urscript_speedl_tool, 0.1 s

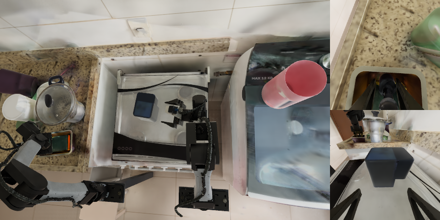R -149 911 209, -95 21 21, 20 -4 98, 92. L -767 901 56, -57 82 -8, -18 -3 98, 42. Camera 937, -16 96 23, 99 16 0

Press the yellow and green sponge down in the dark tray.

speedl(in_tool([0.004, 0.002, 0.003, 0.00, 0.00, 0.00]), a=5) # right
rq_move(0) # right
speedl(in_tool([0.003, -0.002, -0.013, 0.00, 0.00, 0.00]), a=5) # left
rq_move(141) # left
